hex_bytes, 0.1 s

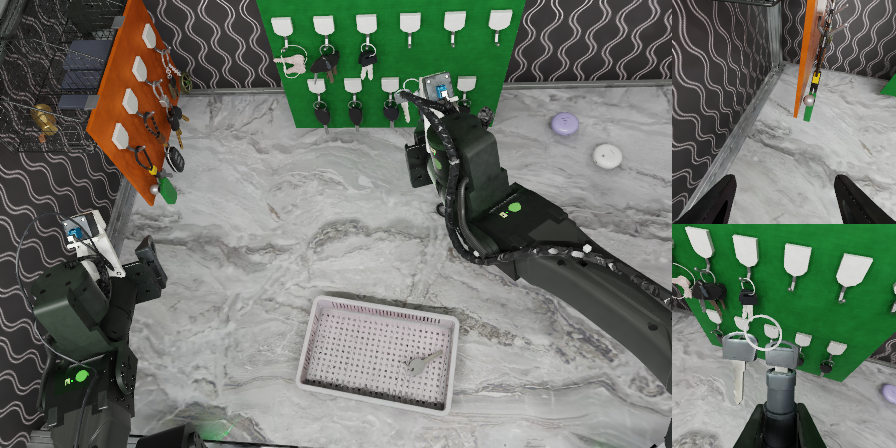R 63 602 454, -17 37 91, 98 -5 20, 21. L -380 651 308, -22 44 87, 97 0 24, 68. Camera 868, -10 89 45, 99 11 0

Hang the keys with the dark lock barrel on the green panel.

7EC8108A47E7822845CEF80080080080080080040E
